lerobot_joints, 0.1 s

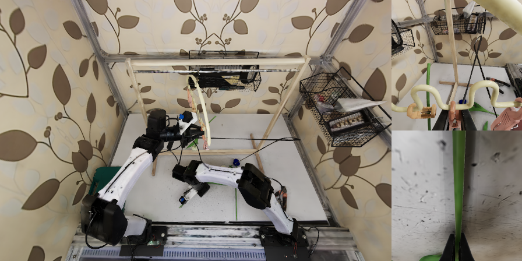R joints 65 132 102 -67 13 -67, 213 51 14, 17 -19 -97, 74 67 0, 4. L joints -19 77 68 -8 56 19, 315 57 349, 25 -95 -17, -97 -24 -9, 15. Camera -131 76 900, 63 1 -77, 1 -100 0
{"right_j1.pos": 65.0, "right_j2.pos": 131.7, "right_j3.pos": 102.1, "right_j4.pos": -66.9, "right_j5.pos": 13.4, "right_j6.pos": -66.5, "right_grip.pos": 4, "left_j1.pos": -18.6, "left_j2.pos": 77.3, "left_j3.pos": 68.4, "left_j4.pos": -8.0, "left_j5.pos": 55.7, "left_j6.pos": 19.4, "left_grip.pos": 16}

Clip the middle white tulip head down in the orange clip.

{"right_j1.pos": 65.0, "right_j2.pos": 131.8, "right_j3.pos": 102.5, "right_j4.pos": -68.1, "right_j5.pos": 13.1, "right_j6.pos": -66.5, "right_grip.pos": 0, "left_j1.pos": -18.6, "left_j2.pos": 77.3, "left_j3.pos": 68.4, "left_j4.pos": -8.0, "left_j5.pos": 55.7, "left_j6.pos": 19.4, "left_grip.pos": 10}
